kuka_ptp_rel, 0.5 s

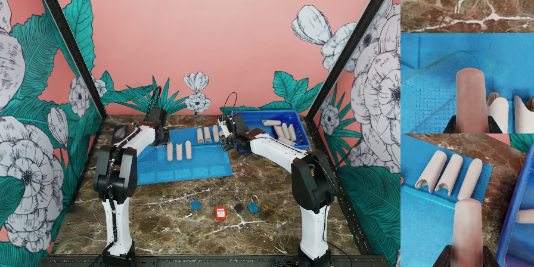R joints 29 118 90 -24 8 1, 481 -63 115, 60 18 -78, 39 -92 9, 29. L joints -10 120 91 -33 -8 -15, 507 240 79, 49 5 -87, 12 -99 1, 28. Camera -119 64 891, 64 -1 -77, -1 -100 1

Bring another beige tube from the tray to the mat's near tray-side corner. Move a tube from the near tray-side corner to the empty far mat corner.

R: PTP_REL {A1 6.98, A2 -0.13, A3 -3.55, A4 1.93, A5 4.99, A6 13.59}
R: GRIP(8.5)
L: PTP_REL {A1 7.19, A2 2.38, A3 2.47, A4 0.98, A5 3.16, A6 6.59}
L: GRIP(7.9)
